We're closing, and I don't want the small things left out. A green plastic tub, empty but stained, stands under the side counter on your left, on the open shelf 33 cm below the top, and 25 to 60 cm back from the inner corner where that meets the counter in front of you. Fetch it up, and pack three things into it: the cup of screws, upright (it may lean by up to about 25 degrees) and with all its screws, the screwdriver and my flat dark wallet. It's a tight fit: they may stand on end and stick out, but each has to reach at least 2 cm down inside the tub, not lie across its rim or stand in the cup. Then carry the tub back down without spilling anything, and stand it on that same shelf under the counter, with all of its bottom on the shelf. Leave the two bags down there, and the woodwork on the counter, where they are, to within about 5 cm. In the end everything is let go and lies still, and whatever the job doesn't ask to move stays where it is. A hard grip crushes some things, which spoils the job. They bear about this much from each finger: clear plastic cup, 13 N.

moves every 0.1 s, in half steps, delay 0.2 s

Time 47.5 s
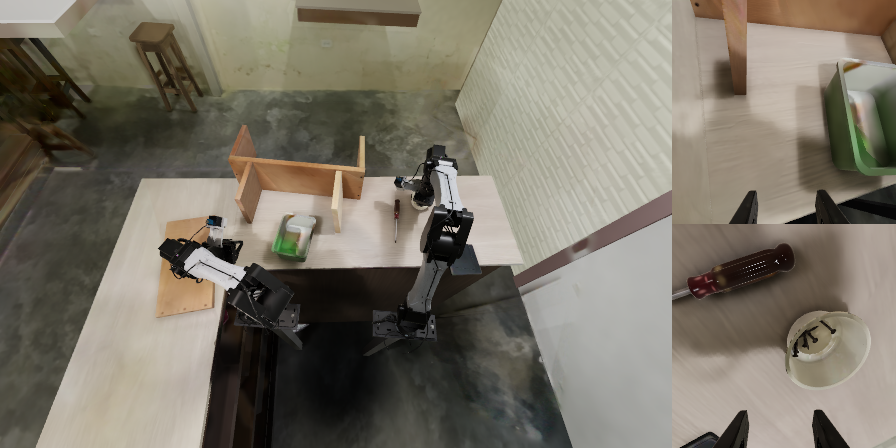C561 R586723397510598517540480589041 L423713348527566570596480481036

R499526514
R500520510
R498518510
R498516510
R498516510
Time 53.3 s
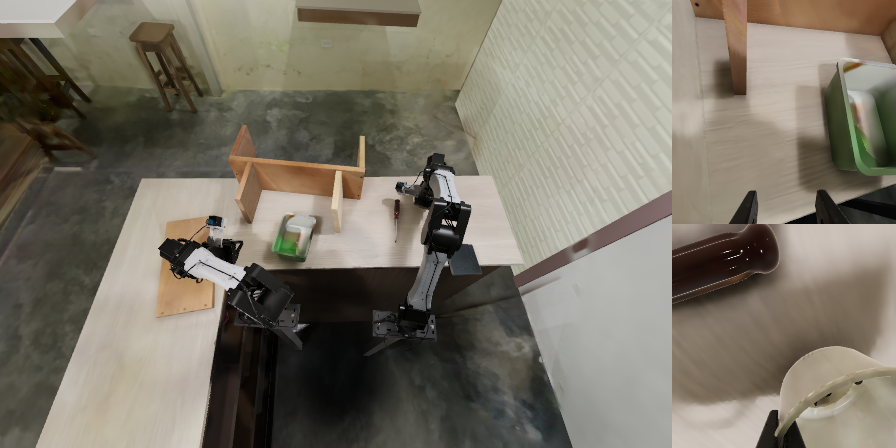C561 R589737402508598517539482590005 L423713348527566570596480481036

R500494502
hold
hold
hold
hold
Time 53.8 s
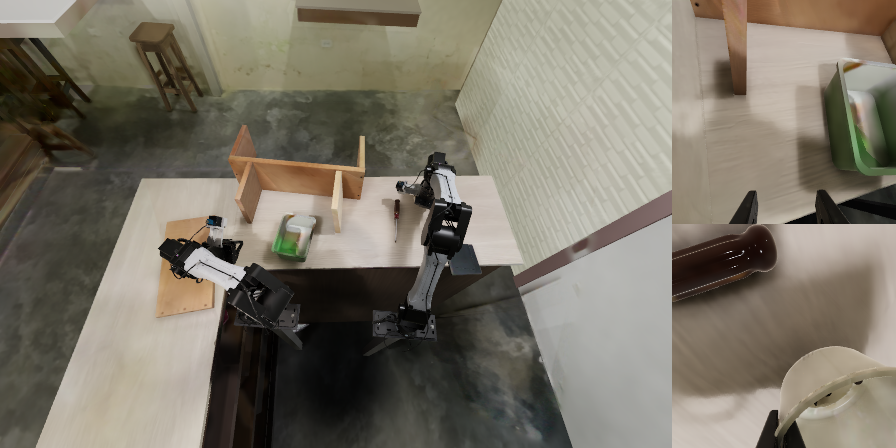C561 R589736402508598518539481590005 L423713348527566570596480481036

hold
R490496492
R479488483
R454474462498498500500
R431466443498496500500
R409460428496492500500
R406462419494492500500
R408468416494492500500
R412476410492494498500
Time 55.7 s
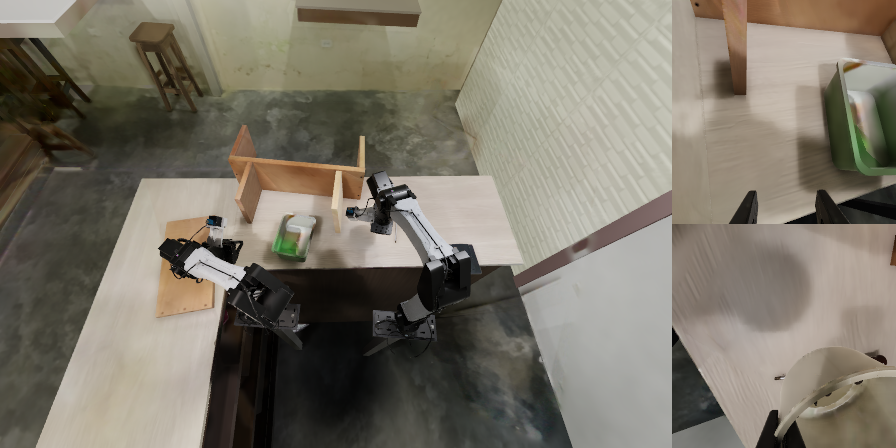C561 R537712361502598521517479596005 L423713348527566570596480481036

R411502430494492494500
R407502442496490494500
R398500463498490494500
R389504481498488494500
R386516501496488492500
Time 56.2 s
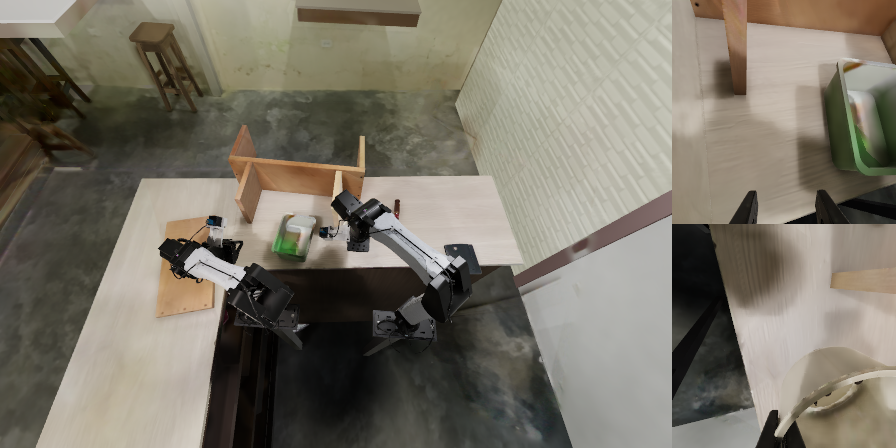C561 R516709346498598521504479598005 L423713348527566570596480481036

R387522509496488490500
R389526523496488490500
R393530529498488490500
R396536535498488490500
R400542537497488488500
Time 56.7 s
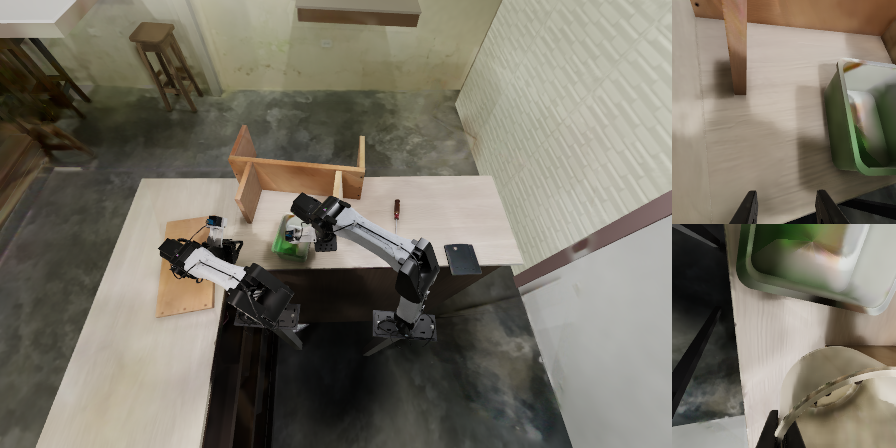C561 R490709349496598520493480598005 L423713348527566570596480481036

R410544536498488490500
R418548532498488490500
R449548518498490490500
R465548510498492490500
R488542501498494490500
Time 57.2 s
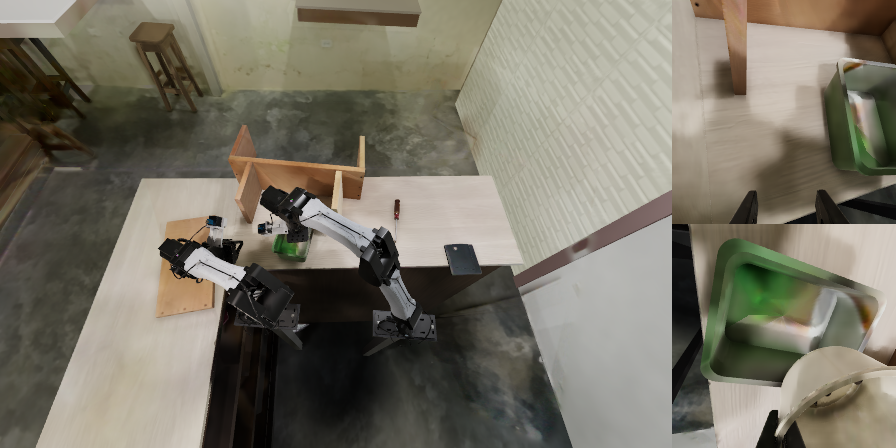C561 R470713357494598521488479597005 L423713348527566570596480481036

R494534502498494490500
R496530500498496492500
R496530500498496492500
R498532500498496490500
R498532500498496490500
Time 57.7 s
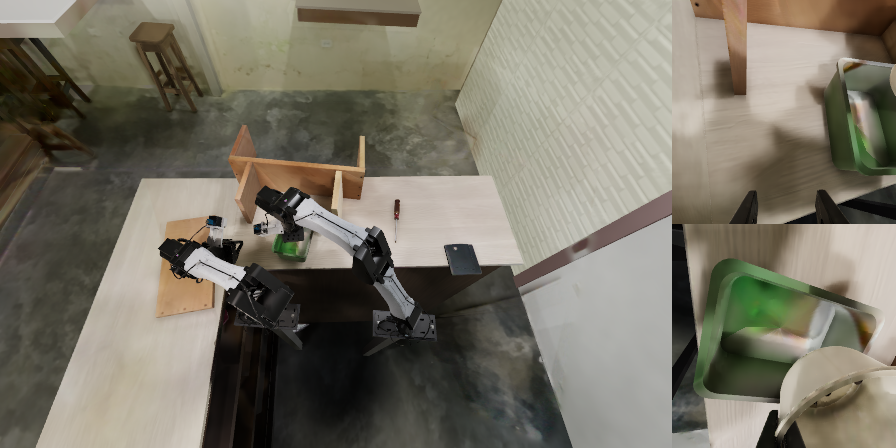C561 R469714357494598520487479597005 L423713348527566570596480481037

R498528500498496492500
R500518500500498494500
R502504500
hold
hold
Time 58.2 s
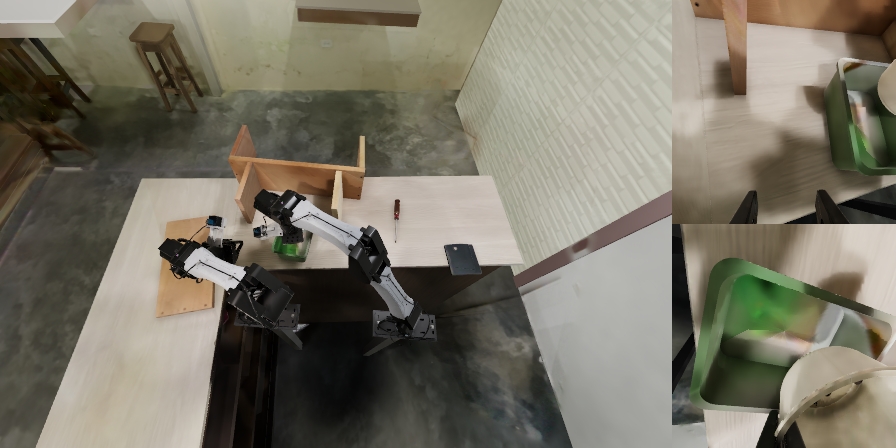C561 R468718357498598520485480597005 L423713348527566570596480481037

hold
R496512502498498502500
R490524506496498504500
R488542507496498504500
R489558512496500504500
R491570512
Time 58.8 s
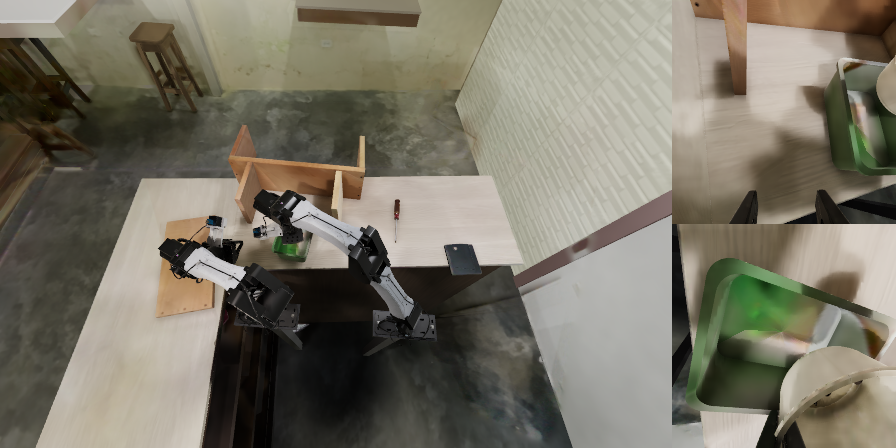C561 R468719358497598521484479596005 L423713348527566570596480481037

R491574512
R490570510496500504500
R494566510496502504500
R493558512496502504500
R495552514494502502500
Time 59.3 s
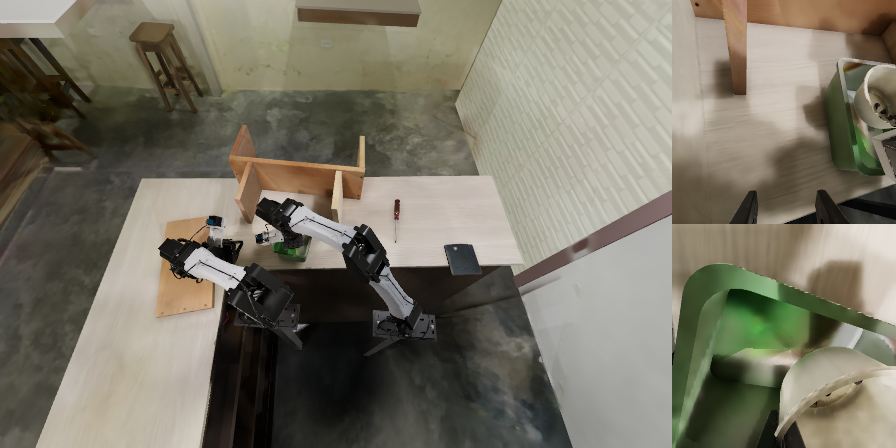C561 R468730358499598520482481596005 L423713348527566570596480481037

R493544518494502504500
R493540520494502502500
R493530518
R493522516
R491512512498502506500
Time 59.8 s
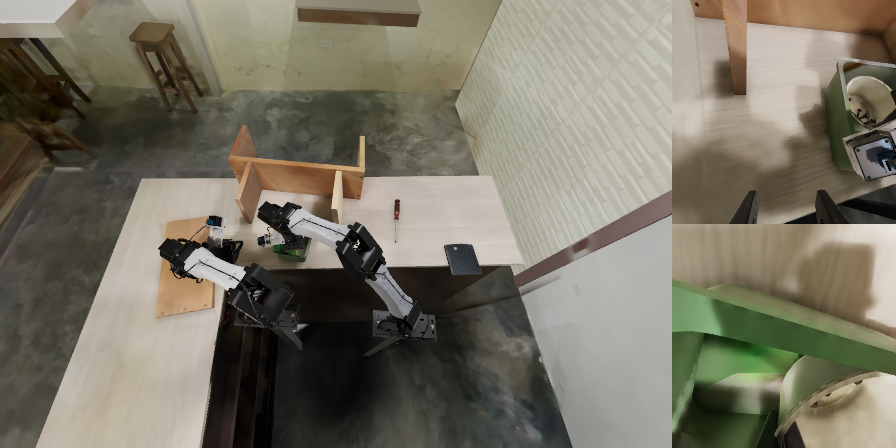C561 R468739360501598518482482597005 L423713348527566570596480481037

R492504510498502506500
R492504508498502506500
R494504506498502506500
R494504506498502506500
R496504506498502506500
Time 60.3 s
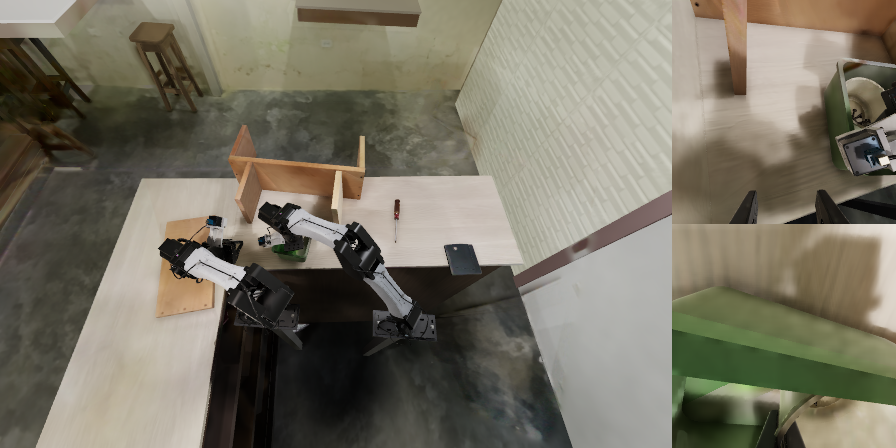C561 R467741361501598518482482597005 L423713348527566570596480481037

R498504504
R500504504
R500504500
R500504498
R500504496
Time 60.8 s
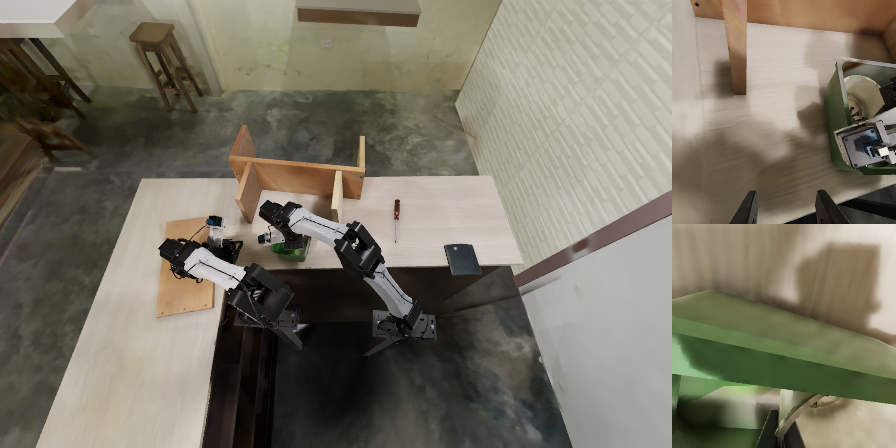C561 R466741362498598518483482597005 L423713348527566570596480481037

R502504496
R502504496
R502504496
R502502498
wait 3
R502500498498500498509
R504498498498500498509
R506496496498500496515
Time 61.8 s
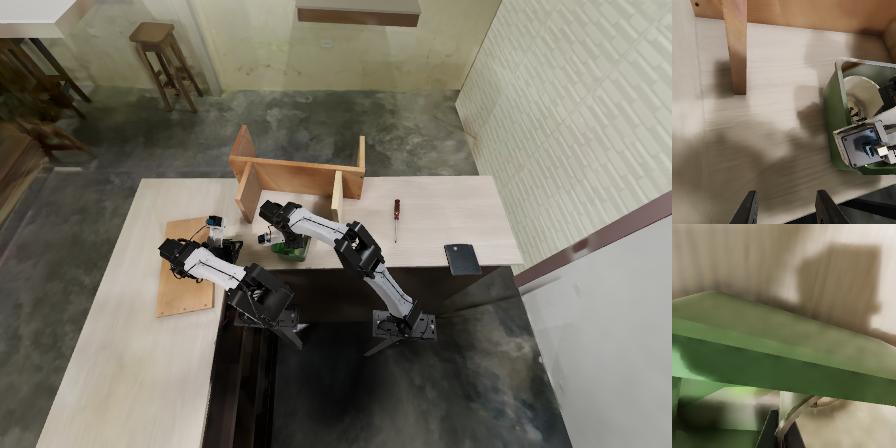C561 R466741362498598517484483597008 L423713348527566570596480481037

R506492496498500496510
R508476490496500496506
R511460488496500496500
R509438488498502496500
R509420488500504498500
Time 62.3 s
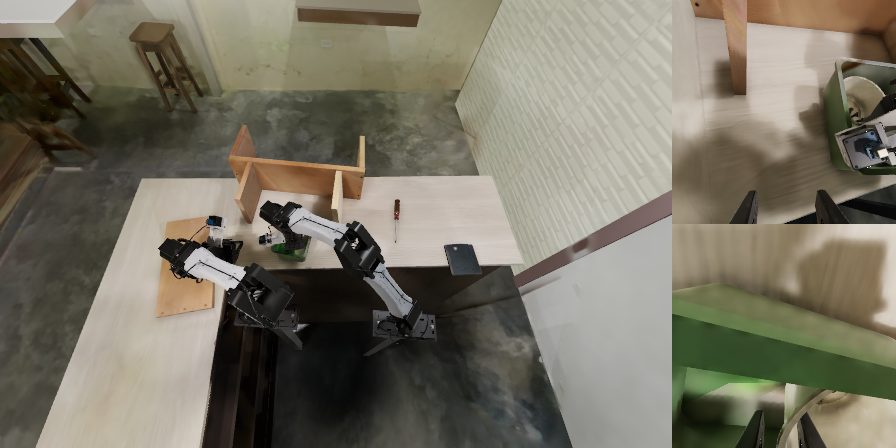C561 R468741361500599516483485597023 L423713348527566570596480481037

R514404499508518502500
R520396507514530507500
R547392514523556515500
R569382523535576526500
R597390519539586532508
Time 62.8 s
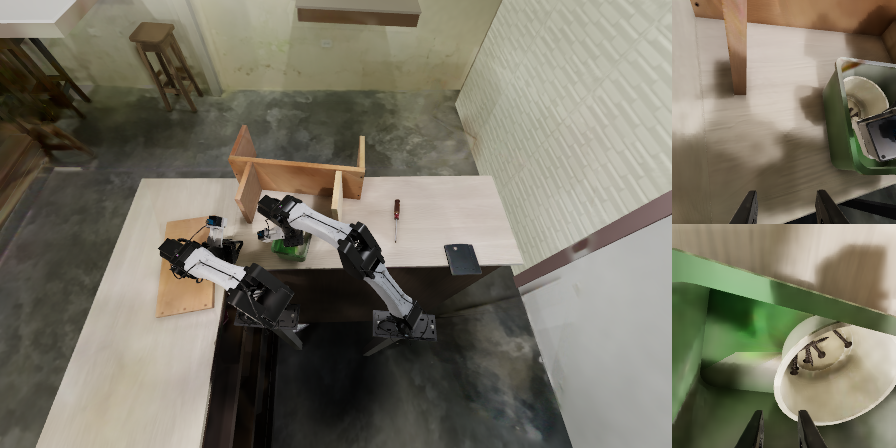C561 R470731360503599516493484598023 L423713348527566570596480481037

R609404519538590538508
R617426526536588544512
R619442528532586548508
R622448544530582551512
R623446560530578553508
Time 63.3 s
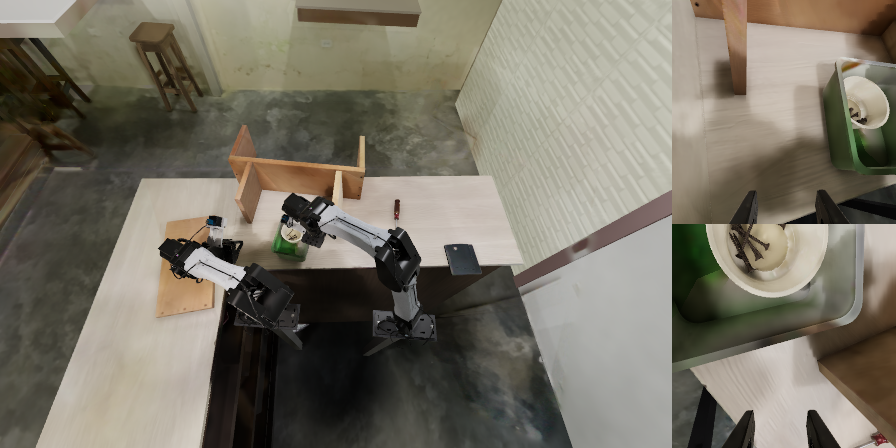C561 R492720358501596529539473588036 L423713348527566570596480481037

R622452584528574553510
R620462596525568555506
R617478608524562553500
R617488612524556551500
R615492612524552549500
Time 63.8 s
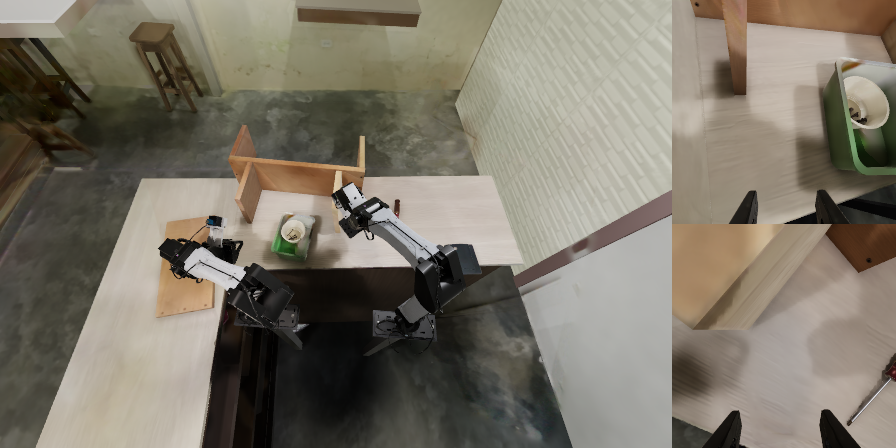C561 R523717370496592540583481553050 L423713348527566570596480481037

R615492614526550547500
R615500608526546543500
R617512602522544541500
R606512587520538533500
R596506579523534527500
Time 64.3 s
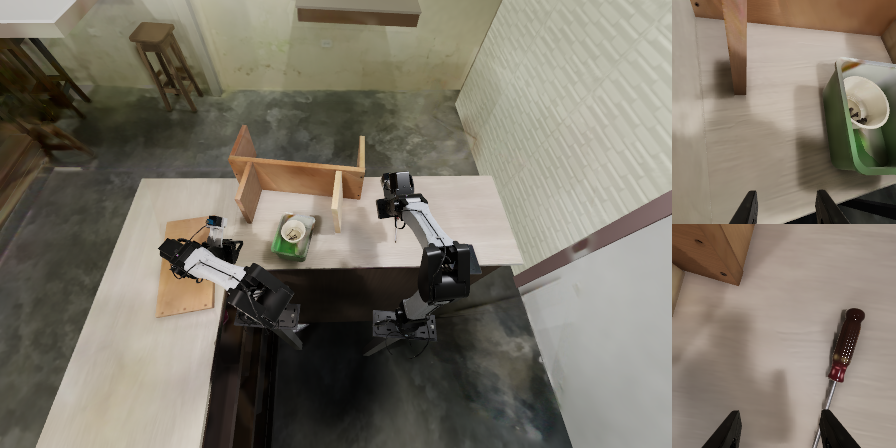C561 R555723389491586550599504511050 L423713348527566570596480481037

R563506561521524513500
R538510550522518501500
R509516530514510497500
R499528514508506496500
R497514512506504496500
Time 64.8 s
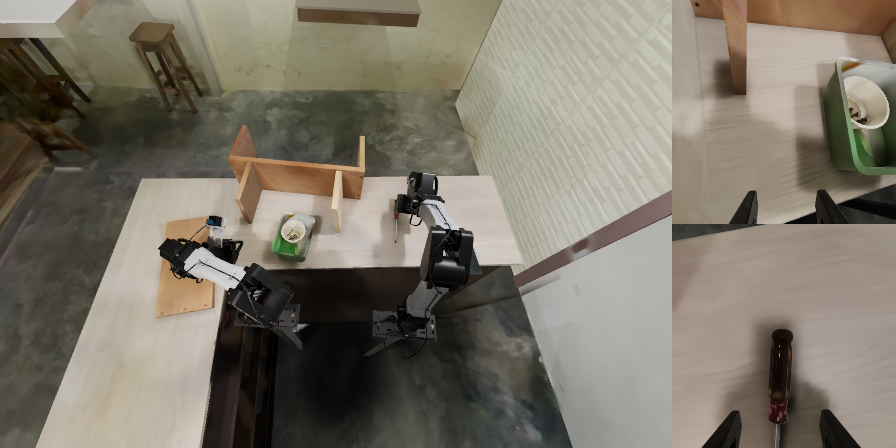C561 R569730397493584554599512494050 L423713348527566570596480481037

R499498514508504496500
R503484518510504496500
R503482518512504497500
R503482516510504496500
R501484516510504496500
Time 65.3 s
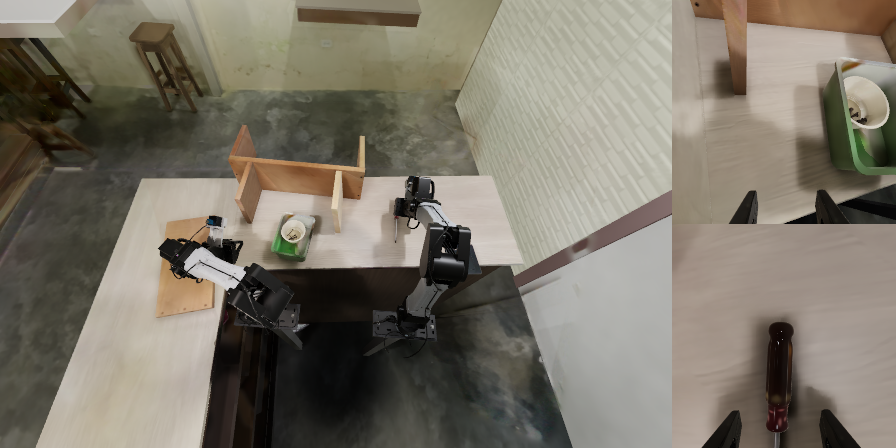C561 R569734396493585553599512494050 L423713348527566570596480481037

R501484512508502496500
R502486510506502498500
R502490504
R502492502
R500492502
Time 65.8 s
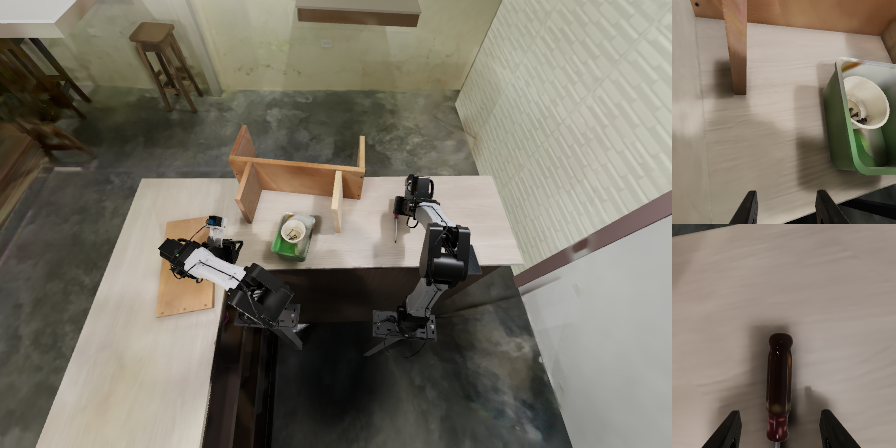C561 R569733398495583556599511493050 L423713348527566570596480481037

R500494500
R500494500
R500494500
R500494500
R500494500
R500496500
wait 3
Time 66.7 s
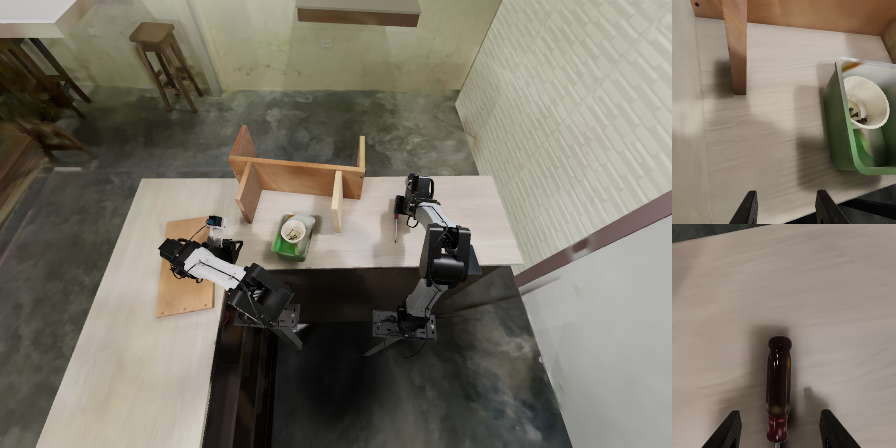C561 R569733398496582557599511492050 L423713348527566570596480481037

R502506504502500496500
R502514508506502492500
R500530508507504488500
R494546506505504488500
R496550506503504488500
R498556506500506490500
R502562504496508490500
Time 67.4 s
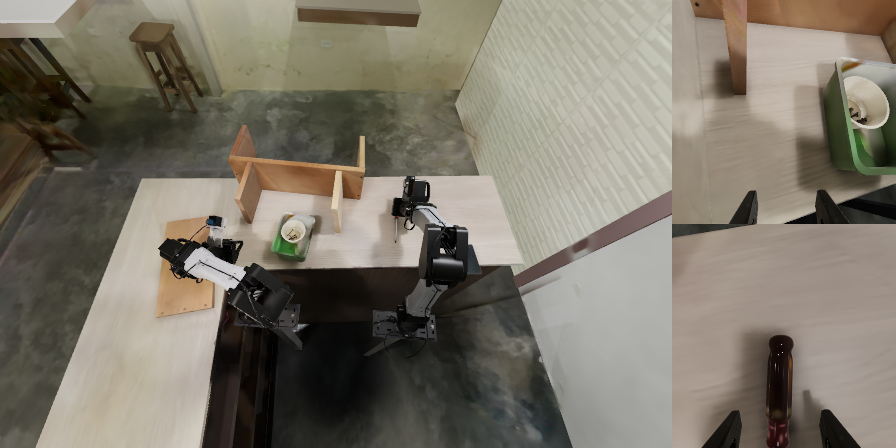C561 R568735398499581559599507492050 L423713348527566570596480481037

R502566502494508492500
R500562498492506494500
R498558492492504496500
R498546492494502496500
R500536494494502498500
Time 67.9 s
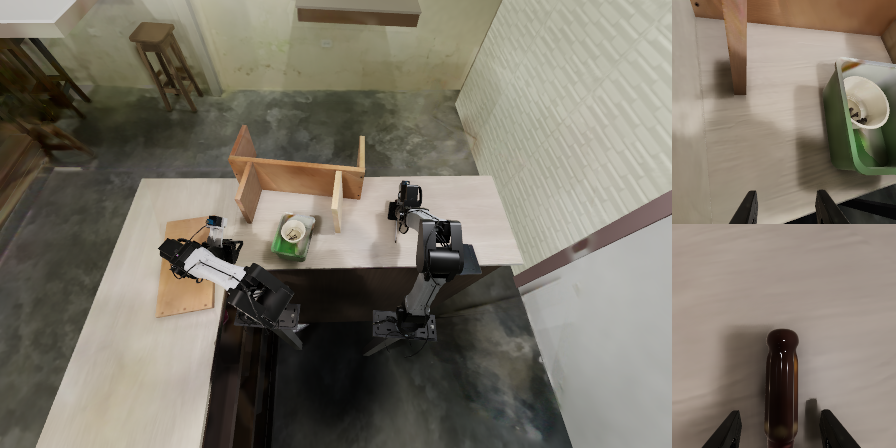C561 R567744398505581558599502490050 L423713348527566570596480481037

R502528496
R502526498
R502526498
R502526498
R502522496
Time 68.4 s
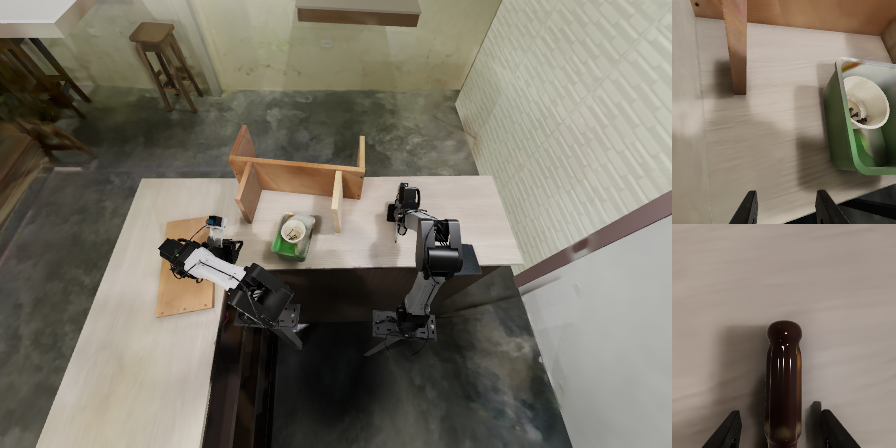C561 R567745398505582558599501490050 L423713348527566570596480481037

R500510498
R500508498
R500508496
R500506496
R498506494
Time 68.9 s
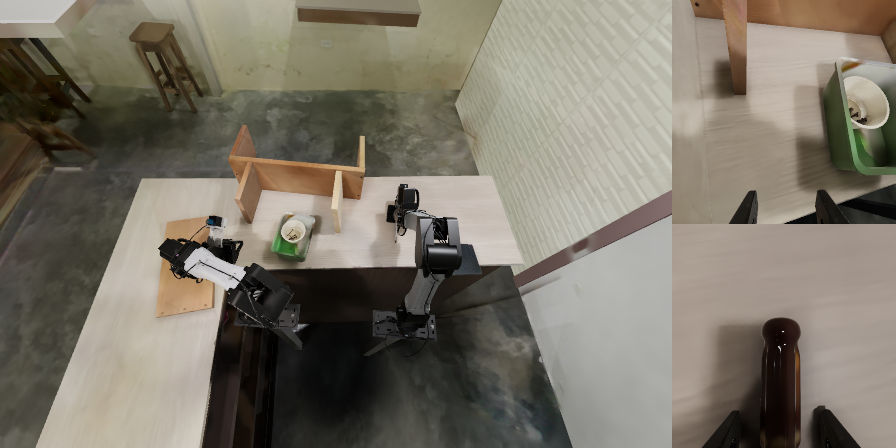C561 R567747398506582557599500489050 L423713348527566570596480481037

R498506494
R498506494496500500473
R498506494496500500473
R498508494496498500485
R498508494
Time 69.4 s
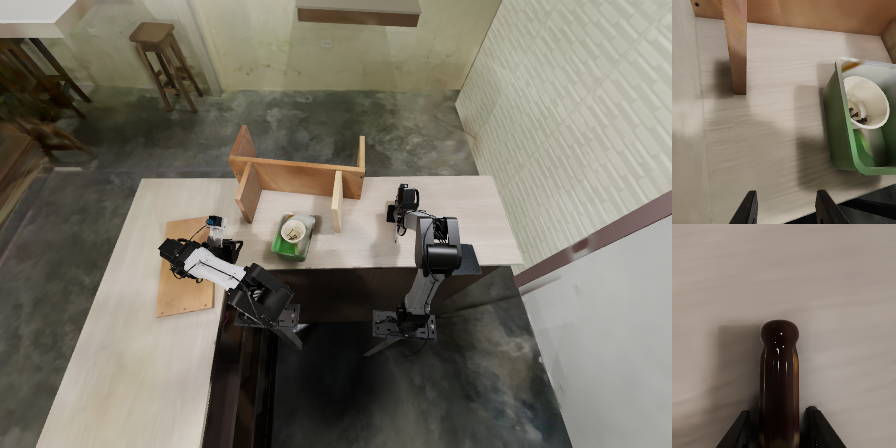C561 R567747398507582557599500489032 L423713348527566570596480481037

R498506494496498500476
R498506494496498500476
R498506494496498500478
R498506494496498500478
R496508490496498502478
